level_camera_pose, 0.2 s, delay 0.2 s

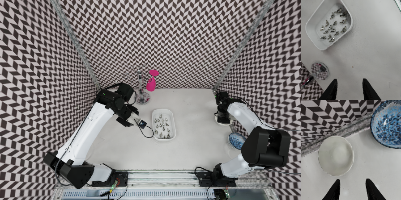R 494 666 361, 51 86 8, -31 27 -91, 41. L -92 538 291, 29 95 12, -54 26 -80, 41. Camera 797, -1 78 63, 100 1 0
R624666340551586508469527409041 L477635323529595512446526420041

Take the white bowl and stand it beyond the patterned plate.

done
